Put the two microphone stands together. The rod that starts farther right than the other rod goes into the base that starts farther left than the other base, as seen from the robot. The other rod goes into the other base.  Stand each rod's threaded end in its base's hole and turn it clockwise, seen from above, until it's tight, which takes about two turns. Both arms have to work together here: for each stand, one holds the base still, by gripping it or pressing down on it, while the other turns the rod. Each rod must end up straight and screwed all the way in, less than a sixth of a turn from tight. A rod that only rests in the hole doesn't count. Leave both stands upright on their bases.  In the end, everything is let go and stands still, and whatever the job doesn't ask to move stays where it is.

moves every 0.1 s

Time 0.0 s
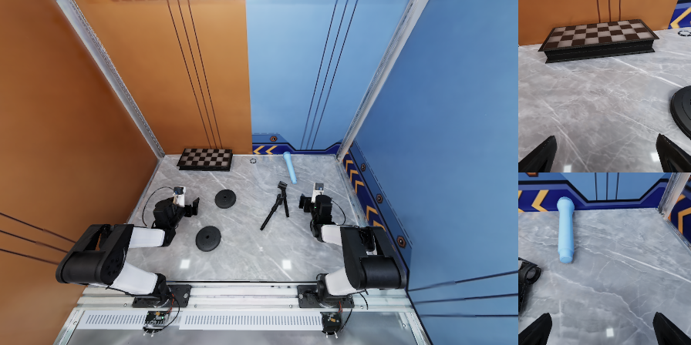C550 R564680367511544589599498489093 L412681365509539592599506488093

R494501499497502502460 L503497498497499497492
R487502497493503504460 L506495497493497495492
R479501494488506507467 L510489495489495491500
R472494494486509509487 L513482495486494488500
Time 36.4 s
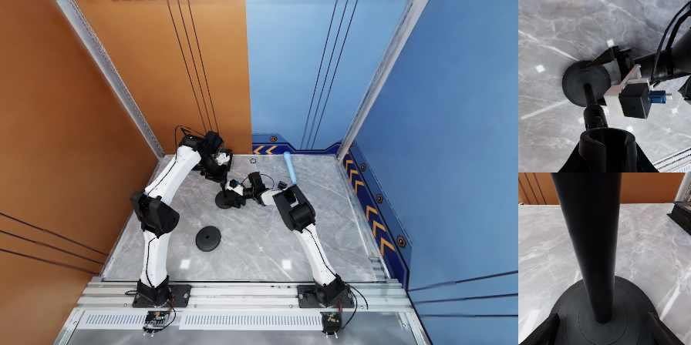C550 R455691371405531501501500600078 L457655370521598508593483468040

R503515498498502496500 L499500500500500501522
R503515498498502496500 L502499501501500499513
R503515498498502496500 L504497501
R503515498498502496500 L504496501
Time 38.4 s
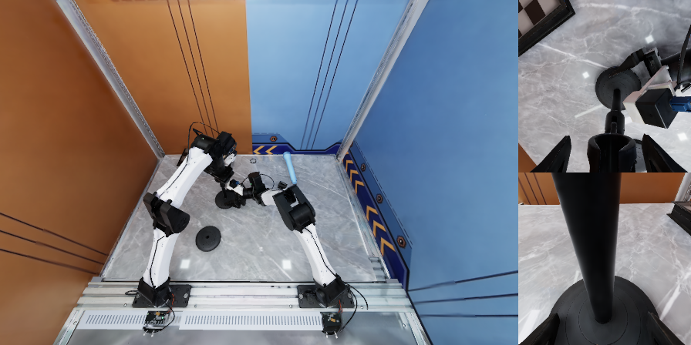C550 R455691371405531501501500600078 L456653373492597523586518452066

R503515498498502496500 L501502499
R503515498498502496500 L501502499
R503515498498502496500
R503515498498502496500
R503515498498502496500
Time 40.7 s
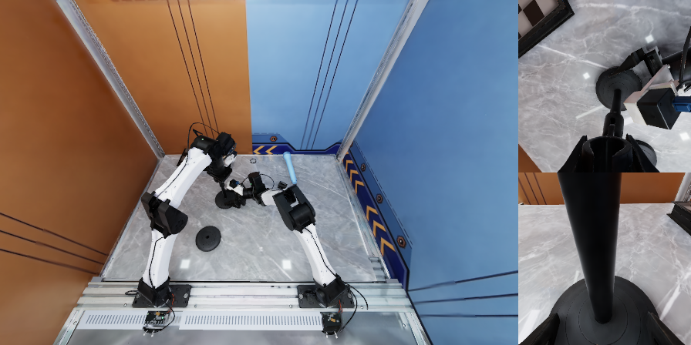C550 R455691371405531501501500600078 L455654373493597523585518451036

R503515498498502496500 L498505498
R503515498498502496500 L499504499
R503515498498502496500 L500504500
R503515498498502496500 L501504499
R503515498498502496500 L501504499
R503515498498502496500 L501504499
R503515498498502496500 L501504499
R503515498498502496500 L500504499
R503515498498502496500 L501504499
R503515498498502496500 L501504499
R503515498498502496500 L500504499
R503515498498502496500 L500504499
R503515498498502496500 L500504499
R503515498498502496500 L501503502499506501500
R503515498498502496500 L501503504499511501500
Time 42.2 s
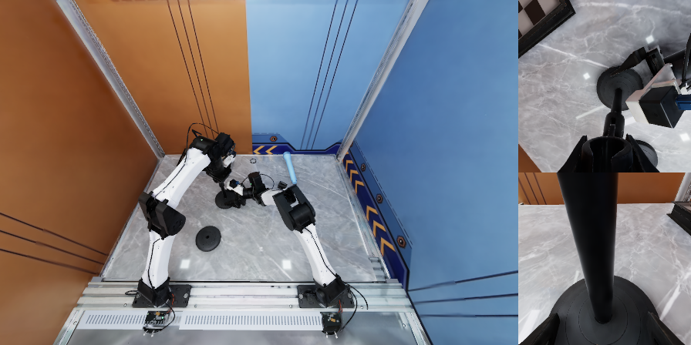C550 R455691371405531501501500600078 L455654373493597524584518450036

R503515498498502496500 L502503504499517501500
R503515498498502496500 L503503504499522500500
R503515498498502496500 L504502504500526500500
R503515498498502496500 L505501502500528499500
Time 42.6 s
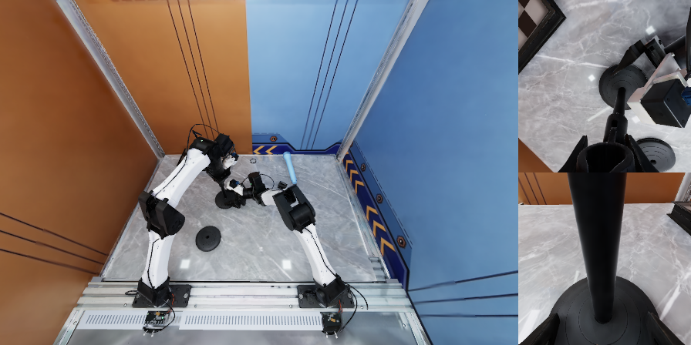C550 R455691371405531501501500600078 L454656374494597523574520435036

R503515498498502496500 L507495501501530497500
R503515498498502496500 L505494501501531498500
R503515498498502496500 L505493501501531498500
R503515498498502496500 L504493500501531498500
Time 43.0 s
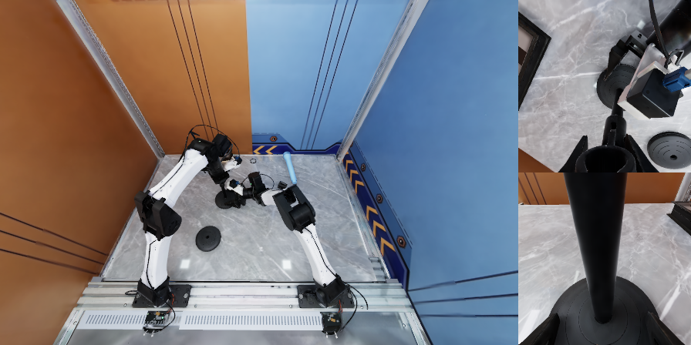C550 R455691371405531501501500600078 L455657374500598522554518418035

R503515498498502496500 L504492500501531498500
R503515498498502496500 L503492499502531498500
R503515498498502496500 L503491499502531498500
R503515498498502496500 L504491499502531498500
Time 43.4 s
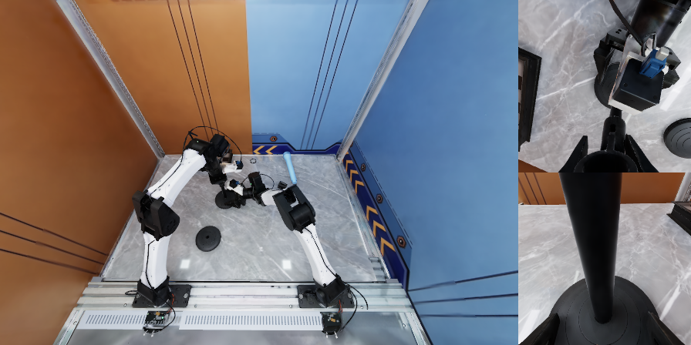C550 R455691371405531501501500600078 L456658373505598519531516406035

R503515498498502496500 L505488499503531497500
R503515498498502496500 L505488499503531497500
R503515498498502496500 L505488499503531497500
R503515498498502496500 L505488498502532497500
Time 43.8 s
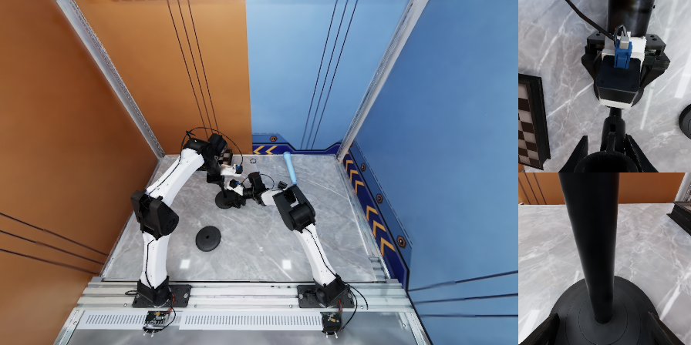C550 R455691371405531501501500600078 L455659372510598516505516401035

R503515498498502496500 L506488498502532496500
R503515498498502496500 L507487498502532495500
R503515498498502496500 L507486498502531495500
R503515498498502496500 L508486497502531495500
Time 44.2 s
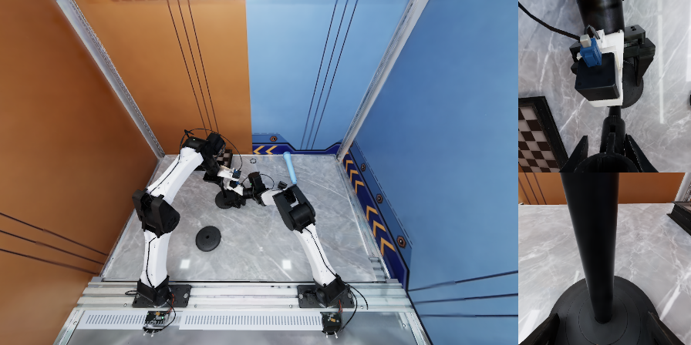C550 R455691371405531501501500600078 L455659372513598512478515404035

R503515498498502496500 L508486497502529495500
R503515498498502496500 L507486496502527495500
R503515498498502496500 L507486498502522494500
R503515498498502496500 L507486500502517494500
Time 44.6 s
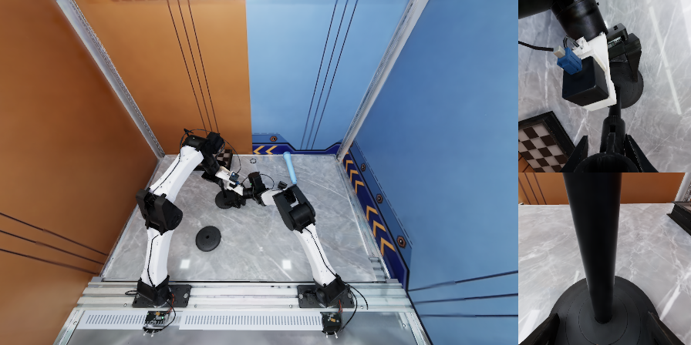C550 R455691371405531501501500600078 L455659372516598508457514411035

R503515498498502496500 L507486500503512494500
R503515498498502496500 L507486499503508494500
R503515498498502496500 L507486499503505494500
R503515498498502496500 L507486499502504494500
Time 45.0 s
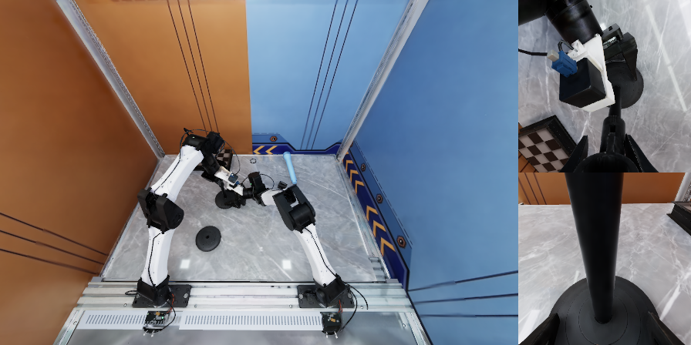C550 R455691371405531501501500600078 L455659372516598507452514413035

R503515498498502496500 L507486499502503494500
R503515498498502496500 L507486500503503494500
R503515498498502496500 L505488500502502496500
R503515498498502496500 L503490500502501497500
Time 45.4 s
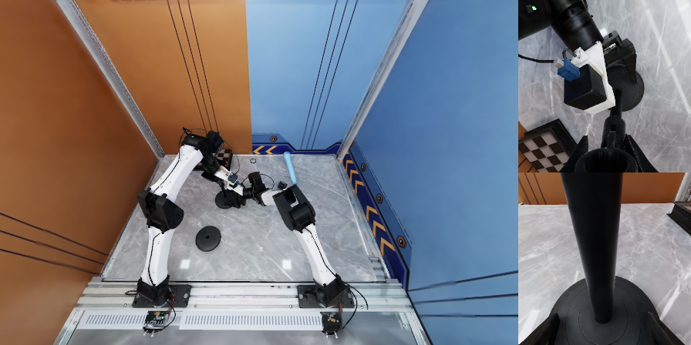C550 R455691371405531501501500600078 L456657372520598507450516415035

R503515498498502496500 L502491501502500498500
R503515498498502496500 L501496501
R503515498498502496500 L501496501
R503515498498502496500 L501497500
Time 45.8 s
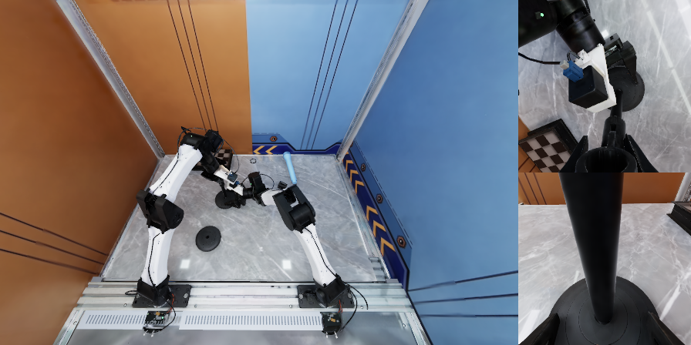C550 R455691371405531501501500600078 L457656372521597507450517415035

R503515498498502496500 L500497500
R503515498498502496500
R503515498498502496500
R503515498498502496500 L498498500
R503515498498502496500 L497498499
R503515498498502496500 L497498499
R503515498498502496500 L496498499
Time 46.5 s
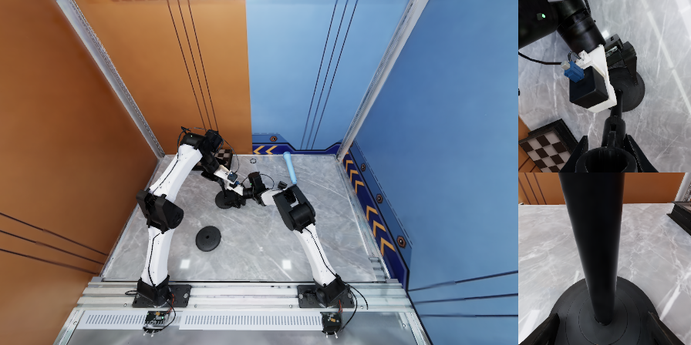C550 R455691371405531501501500600078 L457656372521597507450517415035

R503515498498502496500 L496498499
R503515498498502496500 L496498499
R503515498498502496500 L496497499
R503515498498502496500 L496497499
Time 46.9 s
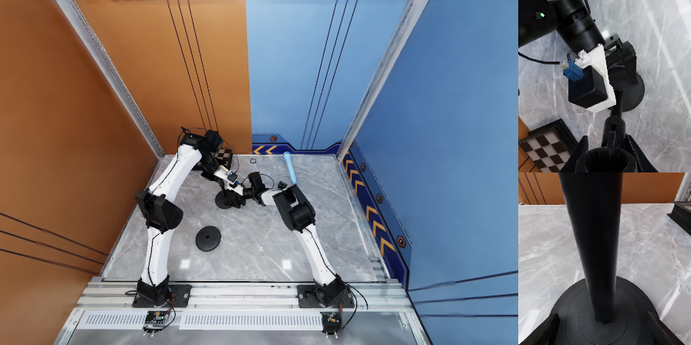C550 R455691371405531501501500600079 L457656372521597507451517415035

R503515498498502496500 L497497499
R503515498498502496500 L498498500
R503515498498502496500
R503515498498502496500
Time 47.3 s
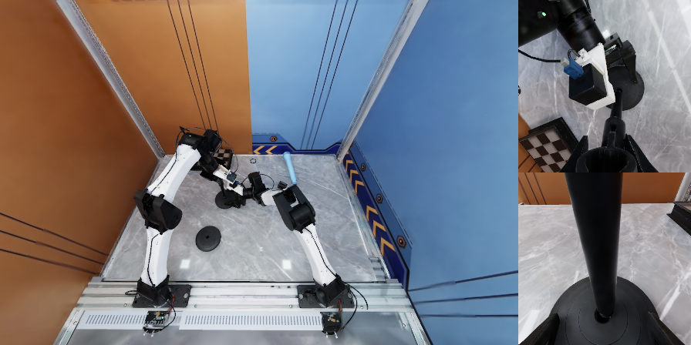C550 R455691371405531501501500600079 L456655372522597508451518415035

R503515498498502496500
R503515498498502496500
R503515498498502496500
R503515498498502496500
R503515498498502496500
R503515498498502496500 L500500499
R503515498498502496500 L501501498
R503515498498502496500 L503501497
R503515498498502496500 L504500497
R503515498498502496500 L504500497
R503515498498502496500 L504500498
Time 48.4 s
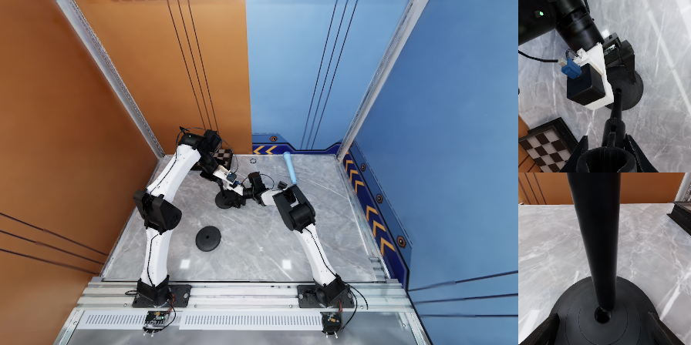C550 R455691371405531501501500600079 L456656371521597507451517415035

R503515498498502496500 L503500498
R503515498498502496500 L503500498
R503515498498502496500 L503500498
R503515498498502496500 L503500498
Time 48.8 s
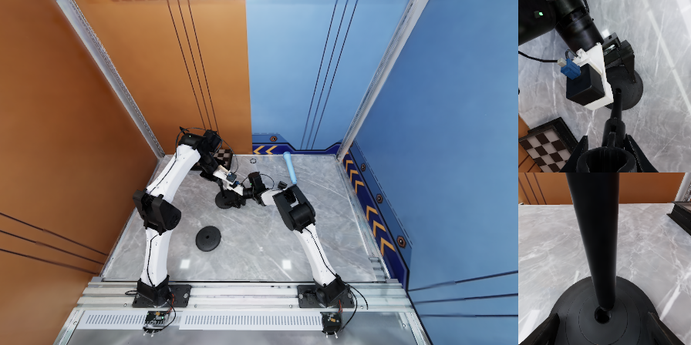C550 R455691371405531501501500600079 L456656371521597508451517415035

R503515498498502496500 L503500499
R503515498498502496500 L502500499
R503515498498502496500
R503515498498502496500
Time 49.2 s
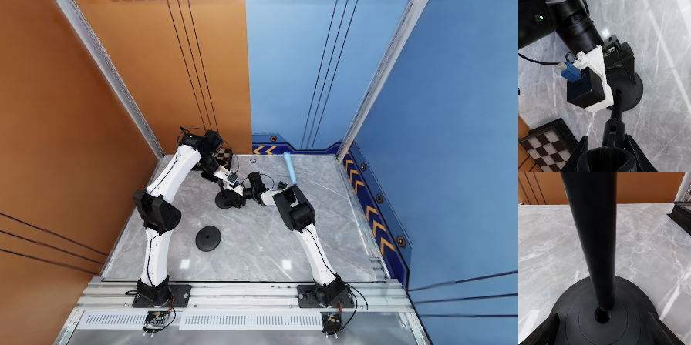C550 R455691371405531501501500600079 L457656371521597508451518415035

R503515498498502496500
R503515498498502496500
R503515498498502496500
R503515498498502496500
R503515498498502496500
R502511498499501497500 L500501500
R501508499499501498500 L500502500
R500502500499500499500 L500503500
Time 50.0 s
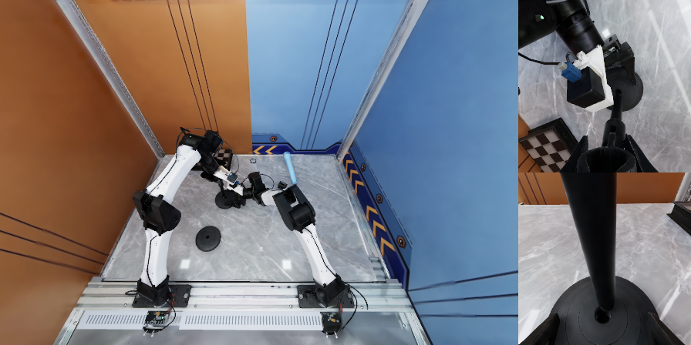C550 R455691371405531501501500600079 L457656371521597508451518415035

R499497500500500500500 L500504500
R500493500 L500504501
R500490499 L500504501
R498489500499500502468 L498504503
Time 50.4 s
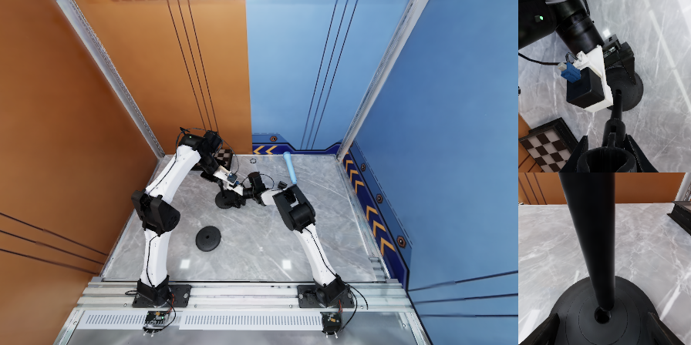C550 R455691371405530501501500600072 L457656371521597508451518415035

R496487501500500504468 L497504504
R495487502500501505482 L495504505
R495489503500502506500 L494504506
R493487503500502507500 L493504507
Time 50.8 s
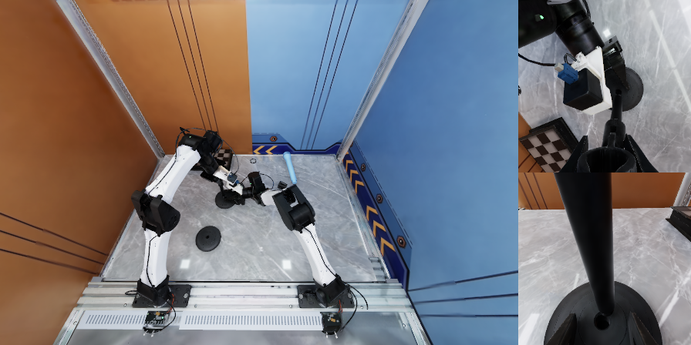C550 R454690372404527501501501600047 L456655371522597509451519415035

R492486503501501508500 L492504508
R494486501502500507500 L492507508
R495486500502500506500 L494510507
R496487500503500504500 L496513505496501501500
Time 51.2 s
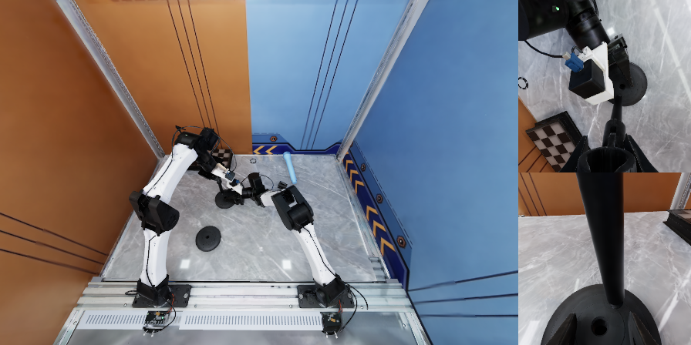C550 R453690372403524502502502600047 L455653373522597512452522415035

R497487499503500504500 L497514504496501501500
R497487499503499503500 L497514503496501501500
R497487499503499503500 L497514502496501501500
R497488500503499503500 L497514503496501501500
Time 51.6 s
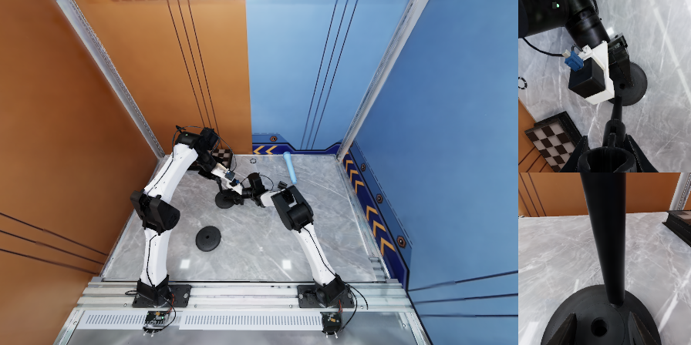C550 R453690372403524502503502600047 L454654373522597511452520415035

R497488500503499503500 L498512503497501501500
R498488500503499503500 L500508502
R499489500502499503500 L501502500
R500489500502499502500
